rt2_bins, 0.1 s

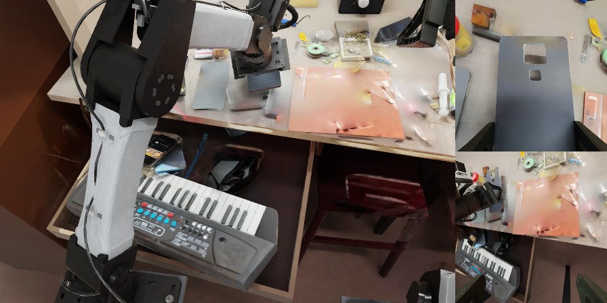R 324 -215 259, 50 32 -81, 3 -94 -35, 92. L 531 37 50, 62 -3 -78, 14 -98 15, 78. Camera -85 -5 560, 57 14 -81, 14 -99 -8

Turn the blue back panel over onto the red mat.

0 135 134 122 139 126 127 0 124 127 131 116 128 127 69
